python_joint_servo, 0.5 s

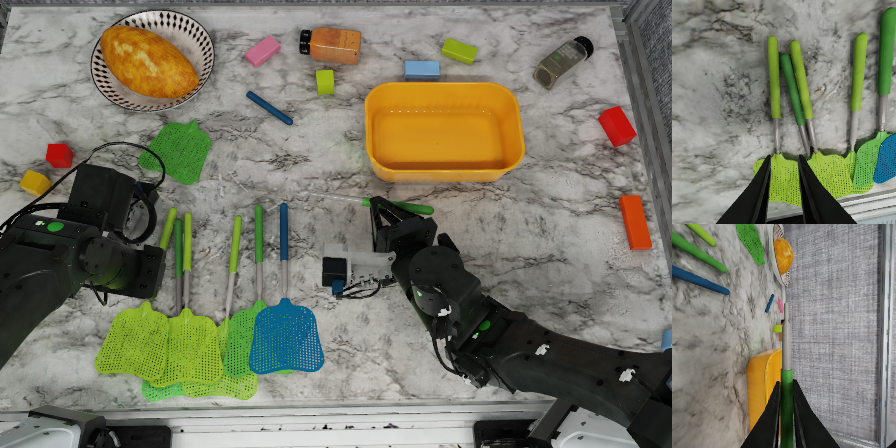R joints 46 79 21 41 22 -74, 301 -76 139, 88 39 -28, 32 -3 95, 12. L joints -12 77 44 -48 3 -1, 234 247 66, 16 -8 -98, -19 -98 5, 27. Camera 6 -4 850, 36 -2 -93, -2 -100 2
right.servo_j([0.805, 1.385, 0.372, 0.715, 0.378, -1.290])
right.gripper.move(0.012)
left.servo_j([-0.204, 1.337, 0.773, -0.829, 0.048, -0.022])
left.gripper.move(0.027)

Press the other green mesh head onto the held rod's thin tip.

right.gripper.move(0.000)
left.servo_j([-0.208, 1.341, 0.769, -0.830, -0.002, -0.026])
left.gripper.move(0.028)
